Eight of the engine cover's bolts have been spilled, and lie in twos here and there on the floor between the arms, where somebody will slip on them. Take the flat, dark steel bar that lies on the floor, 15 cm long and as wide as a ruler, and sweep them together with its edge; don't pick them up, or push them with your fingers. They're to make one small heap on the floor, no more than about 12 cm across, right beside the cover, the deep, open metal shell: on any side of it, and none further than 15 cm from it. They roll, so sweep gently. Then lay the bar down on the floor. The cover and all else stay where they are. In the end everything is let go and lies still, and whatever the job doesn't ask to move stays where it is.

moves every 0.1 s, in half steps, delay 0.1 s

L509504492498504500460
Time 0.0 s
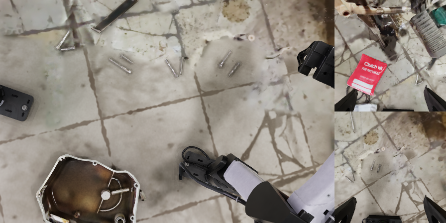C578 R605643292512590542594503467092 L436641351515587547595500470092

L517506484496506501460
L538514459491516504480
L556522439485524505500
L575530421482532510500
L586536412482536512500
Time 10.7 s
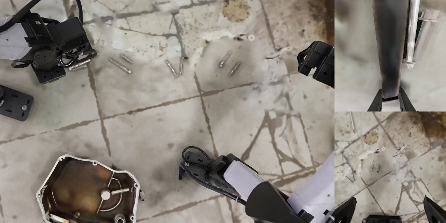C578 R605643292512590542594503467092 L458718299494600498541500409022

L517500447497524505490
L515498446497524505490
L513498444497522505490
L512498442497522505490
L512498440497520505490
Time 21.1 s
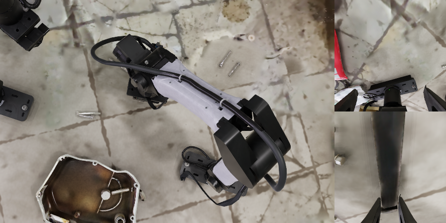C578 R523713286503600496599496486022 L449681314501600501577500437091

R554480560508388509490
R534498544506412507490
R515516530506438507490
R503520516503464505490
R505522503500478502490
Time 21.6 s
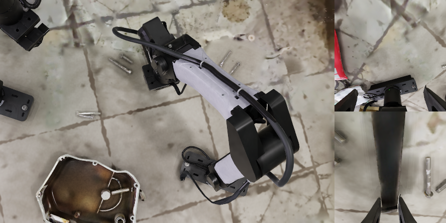C578 R531714295500600499594500534022 L449681314501600501577500437091

R505514503500488500490
R503506505500494502490
R502502508
R502500508
R502500508
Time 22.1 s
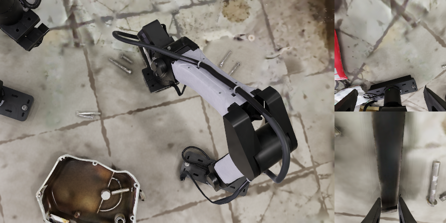C578 R532716294501600498592500540022 L449681314501600501577500437091

R502500508
R501500506
R501500504
hold
hold
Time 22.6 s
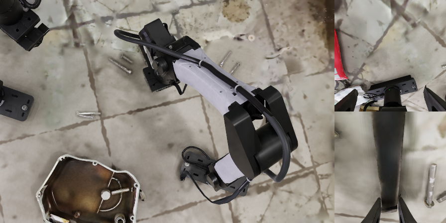C578 R532717295500600499591500541022 L449681314501600501577500437091

hold
hold
R494500499496498499490
R489502496491494498490
R473498489493484497490
R460494484496474499490
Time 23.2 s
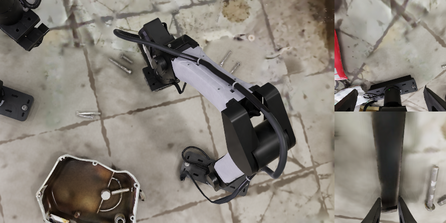C578 R532717295501600497591500542022 L449681314501600501577500437091

R452494476496466499490
R449494474498460498490
R451494474498458500490
R453494471498458500490
R455494471498456500490
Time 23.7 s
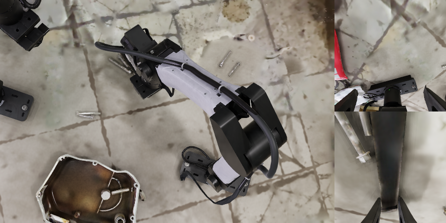C578 R524717291503600496580500560022 L449681314501600501577500437091

R457494470498456500490
R458494468498454498490
R458494466498454498490
R460494466498452498490
R462494465500450500490
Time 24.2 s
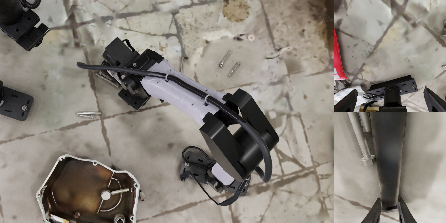C578 R517717284505600497560500580022 L449681314501600501577500437091

R464494467500448500490
R466494466500446498490
R471494469500442498490
R473494471500436498490
R476494472500432500490
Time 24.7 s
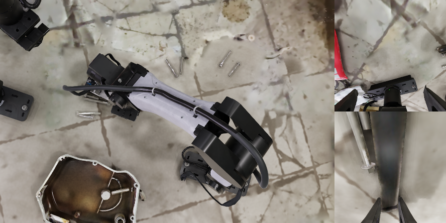C578 R511717278506600498531500595022 L449681314501600501577500437091

R478494474502430500490
R486494474502440498490
R490494473502448498490
R495494477502470498490
R502494479502488498490
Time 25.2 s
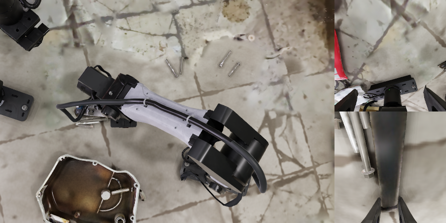C578 R508717273507600499495501600022 L449681314501600501577500437091

R503494483
R505494485
R504482491500498500490
R503472495500498502490
R517450511502510508490
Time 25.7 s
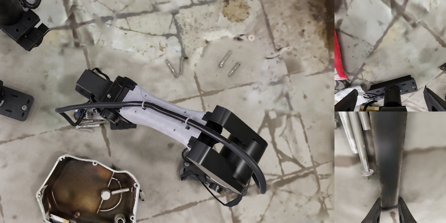C578 R508717272507600500492501600022 L449681314501600501577500437091

R532430524501524512490
R564438531503556514490
R594462527504582509490
R616484518501600504490
R622492515499608504490
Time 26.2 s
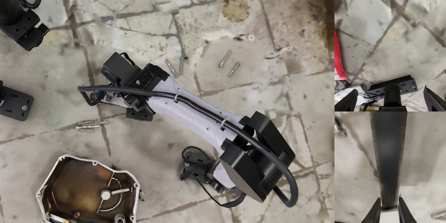C578 R521710278504600499520500598022 L449681314501600501577500437091

R620490517501612506490
R617490520503612505490
R613490523505612505490
R614494525505612505490
R605494523505604505490
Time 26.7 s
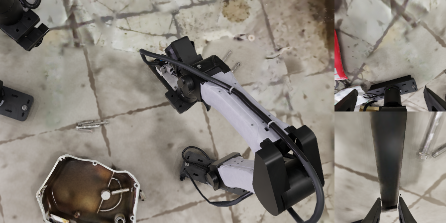C578 R549711283503600495581500558022 L449681314501600501577500437091

R596494520505596503490
R560512512503564503490
R528528506503538503490
R505532497500518502490
R497528488496510501490
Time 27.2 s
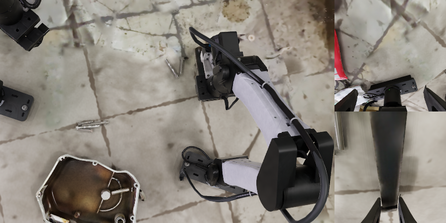C578 R564714287500600498599500514022 L449681314501600501577500437091

R498514490496508501490
R497506495498506502490
R497502497
R497502497
R497500495
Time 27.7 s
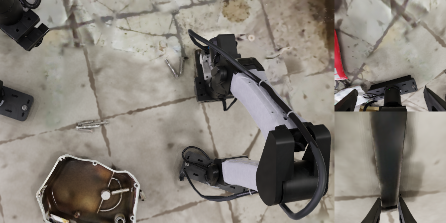C578 R564716287500600497599500513022 L449681314501600501577500437091

R497500495
R497500497
hold
hold
hold
hold
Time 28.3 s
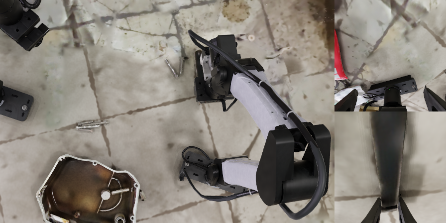C578 R564717286499600496599501510022 L449681314501600501577500437091

hold
R496502499494502499490
R494504499489504498490
R475502499489500498490
R456496505496494499490
R442494504498486498490
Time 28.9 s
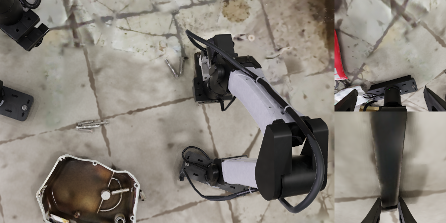C578 R563718285500600492600501509022 L449681314501600501577500437091

R439494503498482500490
R437494501498480500490
R437492501498480500490
R436492499498480500490
R438492497498480500490
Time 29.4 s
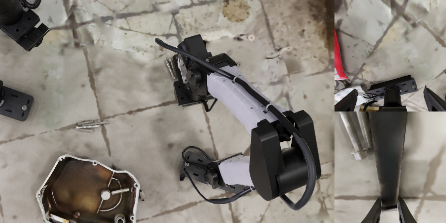C578 R551717283502600491597500523022 L449681314501600501577500437091

R438490495498480500490
R437490493498480500490
R437492491500480500490
R436492489500480500490
R437492485500482500490
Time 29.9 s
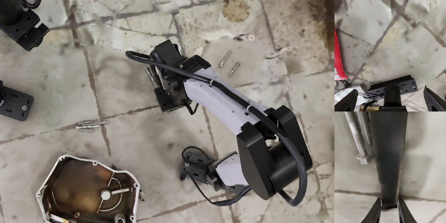C578 R539717279504599489592501538022 L449681314501600501577500437091

R437492485500482500490
R439494482500482502490
R439494480500482502490
R438494478500482500490
R436496477500484500490
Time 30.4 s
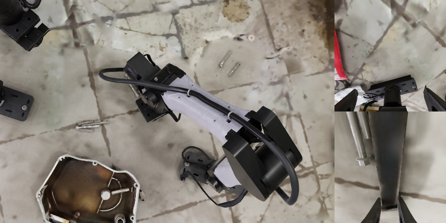C578 R528717274505599489586501551022 L449681314501600501577500437091

R437496475500484500490
R441498472498484498490
R442498469498484498490
R442498467498484498490
R450498468498486498490
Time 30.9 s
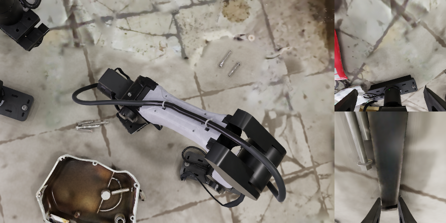C578 R517717267508599490579500561022 L449681314501600501577500437091

R453498473498488498490
R465498481498492500490
R473496487
R480496494
R483496497
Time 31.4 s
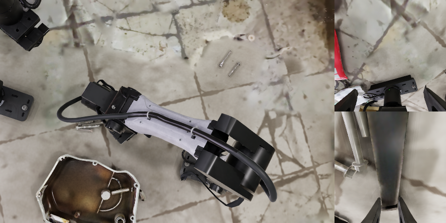C578 R511717262509599489575501566022 L449681314501600501577500437091

R488486503
R493474508502494502490
R512456518505506503490
R529438531508520507490
R558444543508550509490
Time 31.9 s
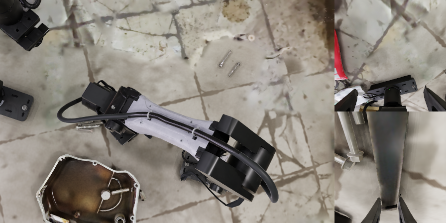C578 R514713262510599488577500563022 L449681314501600501577500437091

R585466545508578507490
R608490536502594500490
R609498532500602500490
R606496535502604502490
R602496537504604501490
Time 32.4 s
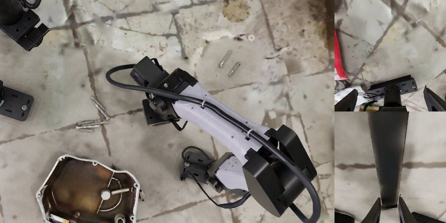C578 R534710270502599486599500514022 L449681314501600501577500437091

R602496537504604501490
R602498537502602502490
R604498539504602501490
R604500539504602499490
R599500534502594500490
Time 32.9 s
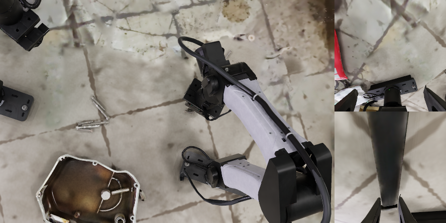C578 R557711277492599489582500443022 L449681314501600501577500437091

R593500531502588500490
R560518522500558500490
R532534516500534502490
R509536504497514503490
R503530495494506501490
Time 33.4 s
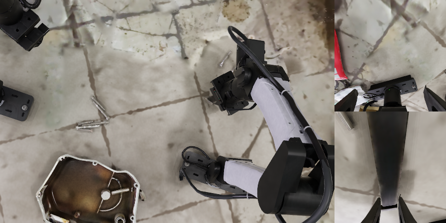C578 R571714283488599496548502413022 L449681314501600501577500437091

R502516498
R504508499
R504506499
R504504499
R504504499
R504504499
R504504499
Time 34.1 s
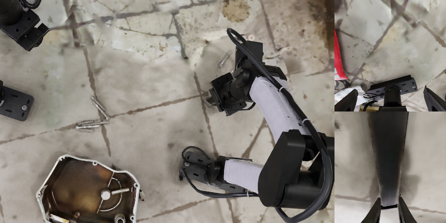C578 R571716282488599494547501412022 L449681314501600501577500437091

hold
hold
hold
R497500505498494502490
R494500509497488507490
R490496521497468507490
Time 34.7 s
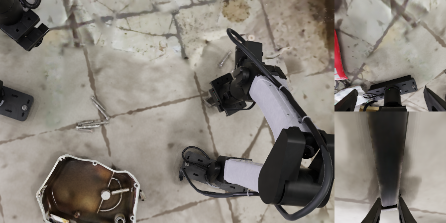C578 R572717282487599493547500412022 L449681314501600501577500437091

R487490534499448506490
R484490540501432506490
R482490539503422503490
R484490538503416503490
R486490538504414501490
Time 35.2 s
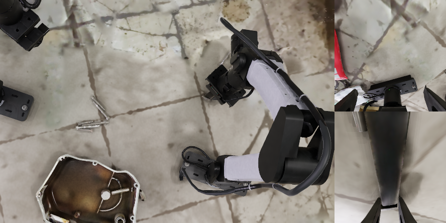C578 R570717287487598487571500429022 L449681314501600501577500437091

R488490537504412501490
R487490535504412499490
R483490536504414499490
R481490535503416497490
R476492532503420497490
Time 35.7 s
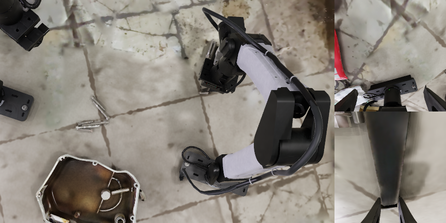C578 R566717292493598482596501472022 L449681314501600501577500437091

R473492528502426498490
R466494524500432500490
R461494519500438500490
R453496512500444500490
R448496505498450500490
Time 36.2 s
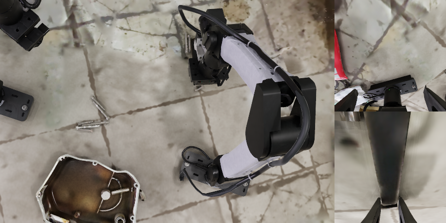C578 R561717296503598481599500513022 L449681314501600501577500437091

R445496500498454500490
R442496496498458502490
R439496491498462502490
R438496489498464502490
R436496487498466502490
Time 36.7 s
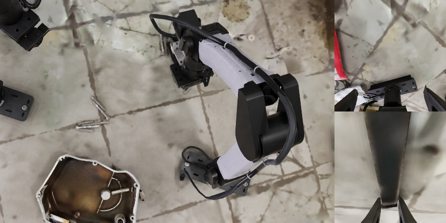C578 R549717293509598482592499540022 L449681314501600501577500437091

R435496485498466502490
R435496481499468504490
R436496479499468504490
R437496475499468504490
R437496473499468504490
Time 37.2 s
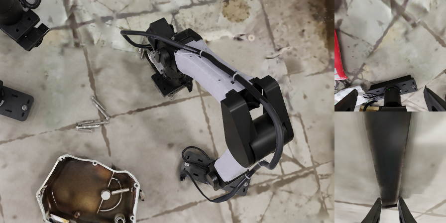C578 R540717289513598483583499556022 L449681314501600501577500437091

R438496470498468502490
R440496470498468502490
R442496469498466502490
R442496469499464504490
R444496467497464505490
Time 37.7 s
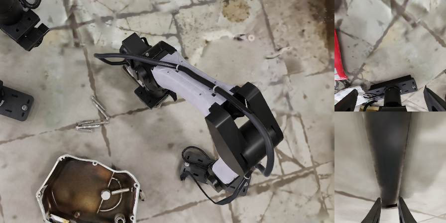C578 R530717282516598486570499571022 L449681314501600501577500437091

R444496467497464503490
R443496465498462502490
R445496463499460504490
R450496459497460505490
R454496459497460503490
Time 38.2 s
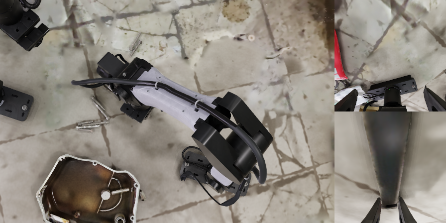C578 R521717275519598489552499585022 L449681314501600501577500437091

R456496458498460502490
R458496456498460502490
R463496461498466502490
R468496466498474502490
R476496472498484502490
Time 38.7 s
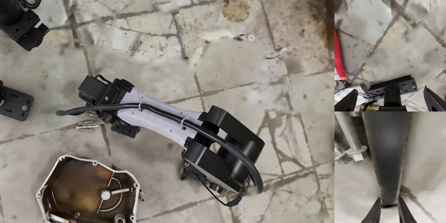C578 R514717266521597493531500595022 L449681314501600501577500437091

R481494478498492502490
R485494485
R488496490
R492488500499496504490
R494482509499494504490
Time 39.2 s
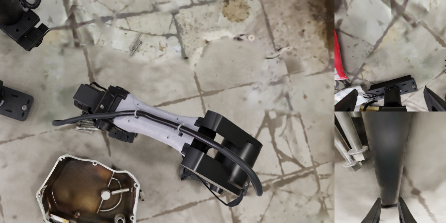C578 R513717264522597494528499596022 L449681314501600501577500437091

R502474536499494506490
R504468567502494510490
R508474586502494508490
R507486591504490507490
R501502561502488502490
R499516535500488498490
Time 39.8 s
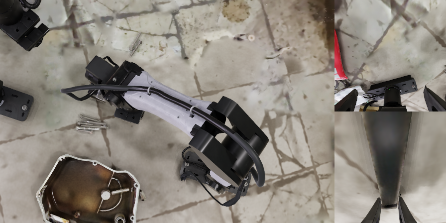C578 R517716277518598493531501595022 L449681314501600501577500437091

R493508516500488500490
R486498513503490503490
R486498511503492503490
R486498511502494502490
R486498511503494503490
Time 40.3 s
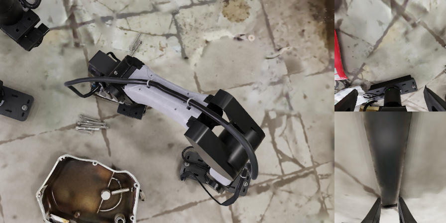C578 R518717278520598492529502596022 L449681314501600501577500437091

R486498513503494503490
R490498508502494502490
R493498506
R497498503
hold
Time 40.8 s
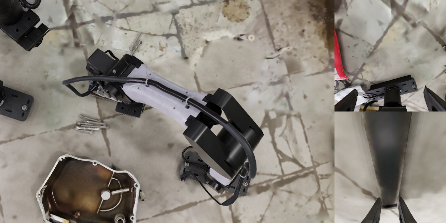C578 R517717279519598494526501596022 L449681314501600501577500437091

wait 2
R500488500
R500478500
R506456519500500498490
R517438533
R530452575
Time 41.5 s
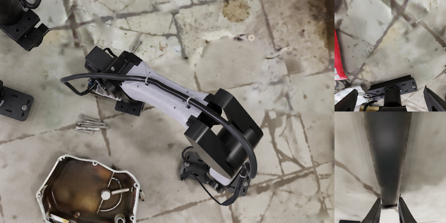C578 R517714281521598493526502597022 L449681314501600501577500437091

R548474608
R561490624503496497490
R567500621499492494490
R564502617497488495490
R562500620497488497490
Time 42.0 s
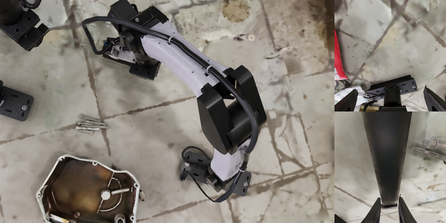C578 R526710305519598495529500596022 L449681314501600501577500437091

R563498622500488498490
R562498620498488498490
R556500609497488497490
R550504602497488497490
R534518562497490495490
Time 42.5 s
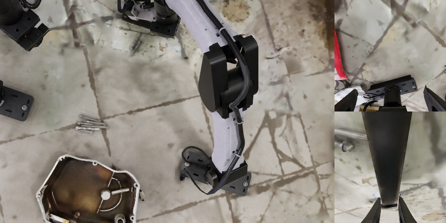C578 R538710332520598495526499596022 L449681314501600501577500437091

R518532529496492493490
R509530502494496493490
R502522498497496497490
R500508498
hold
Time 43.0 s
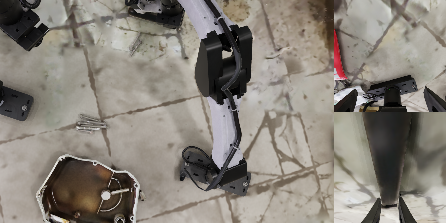C578 R542716338523597494523500597022 L449681314501600501577500437091

R499502494
R499502494
R499502494
R499502494
R499502494
R499502494
R499500496
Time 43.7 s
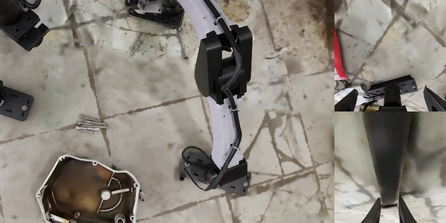C578 R542716338524597494523501597022 L449681314501600501577500437091

hold
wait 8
R497496495500504498490
R496494489499508494490
R491494467499514494490
R488494452499518496490
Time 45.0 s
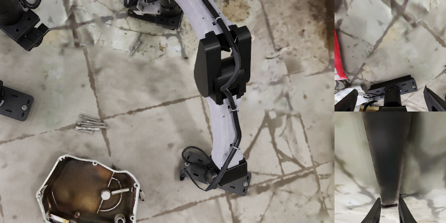C578 R541717337524597493524501597022 L449681314501600501577500437091

R485494430500522498490
R483492422502526500490
R478492417502530500490
R472490416502530502490
R466490419505530503490
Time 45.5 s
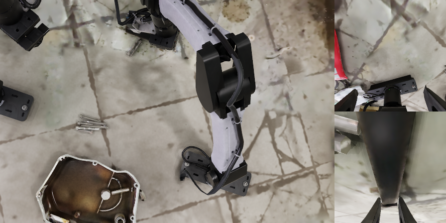C578 R539717321528595488533502594022 L449681314501600501577500437091

R464490418503532503490
R462492418503530505490
R459492423503530505490
R457492423503528505490
R455492426503526505490
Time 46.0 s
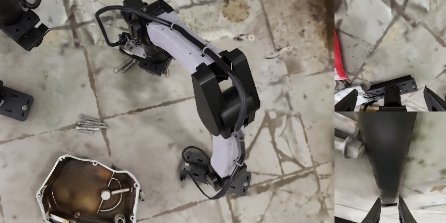C578 R533717303528595486544501590022 L449681314501600501577500437091

R454492426501524506490
R452494428501522506490
R453494432501518506490
R453494432501516506490
R453494434499512506490
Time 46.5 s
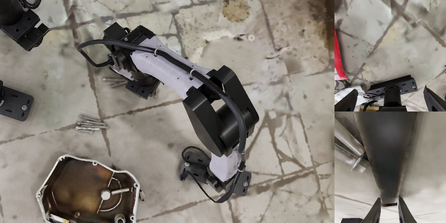C578 R526717288528595485550499587022 L449681314501600501577500437091

R453494434499510506490
R456494436499508506490
R456494436499504506490
R458494437497502505490
R458494439497500505490
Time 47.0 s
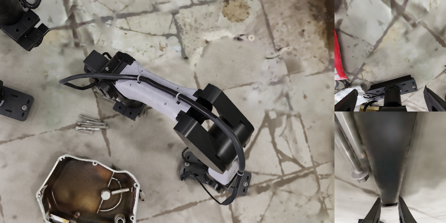C578 R518717275528595486547499588022 L449681314501600501577500437091

R463494440497498505490
R465494440497496505490
R468494446497496505490
R469494451497498505490
R476494464497500505490
